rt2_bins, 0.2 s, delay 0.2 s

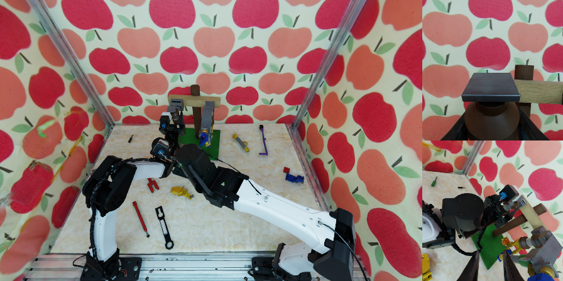R 297 48 330, 82 46 -33, 56 -56 61, 29. L 529 103 280, 92 -6 39, -9 -99 5, 53. Camera -59 -56 798, 65 0 -76, 0 -100 0

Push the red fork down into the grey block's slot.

0 128 128 128 128 128 128 179 128 128 128 128 129 129 111
